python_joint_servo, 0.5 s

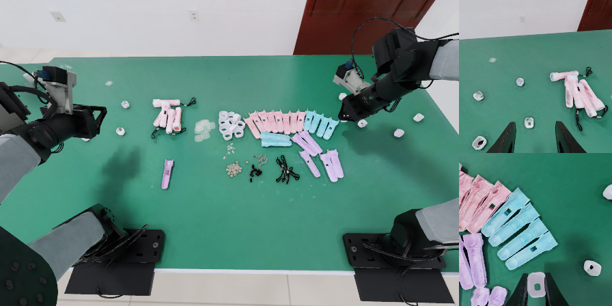R joints 3 90 59 -38 -6 -22, 342 -270 76, 33 13 -93, 44 -90 3, 19. L joints 36 57 26 -4 38 23, 292 398 146, 88 -11 -45, -12 -99 0, 43. Camera -68 43 522, 53 3 -85, 2 -100 -2
right.servo_j([0.059, 1.578, 1.021, -0.664, -0.108, -0.380])
right.gripper.move(0.019)
left.servo_j([0.635, 0.998, 0.459, -0.069, 0.662, 0.402])
left.gripper.move(0.043)

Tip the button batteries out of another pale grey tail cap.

right.servo_j([-0.046, 1.480, 0.875, -0.388, -0.051, -0.071])
right.gripper.move(0.016)
